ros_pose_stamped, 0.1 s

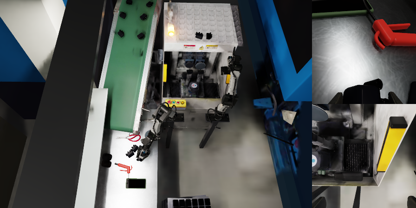R 279 -247 321, 48 -1 -88, 1 -100 2, 94. L -367 476 22, -71 47 -53, 41 88 23, 52. Camera -903 368 1954, 47 -1 -88, 0 -100 1
right_pose: {position: {x: 0.2789, y: -0.2472, z: 0.3212}, orientation: {x: 0.969, y: 0.007, z: 0.246, w: 0.007}}
right_gripper: {position: 0.0939}
left_pose: {position: {x: -0.3666, y: 0.4757, z: 0.0219}, orientation: {x: -0.135, y: -0.863, z: -0.205, w: 0.442}}
left_gripper: {position: 0.0522}

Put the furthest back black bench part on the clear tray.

right_pose: {position: {x: 0.2789, y: -0.2471, z: 0.3213}, orientation: {x: 0.969, y: 0.007, z: 0.246, w: 0.007}}
right_gripper: {position: 0.0940}
left_pose: {position: {x: -0.3664, y: 0.4763, z: 0.0430}, orientation: {x: -0.133, y: -0.850, z: -0.214, w: 0.463}}
left_gripper: {position: 0.0394}
